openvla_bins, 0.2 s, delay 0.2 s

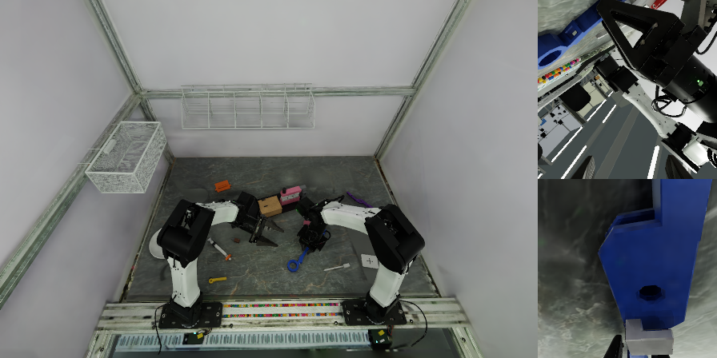R 152 284 872, -16 76 63, 80 47 -38, 21. L 32 213 788, 91 39 -14, 39 -92 -4, 54. Camera 871, 1 -64 -77

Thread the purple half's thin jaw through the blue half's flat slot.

130 125 124 126 129 127 59 128 128 128 128 128 128 148
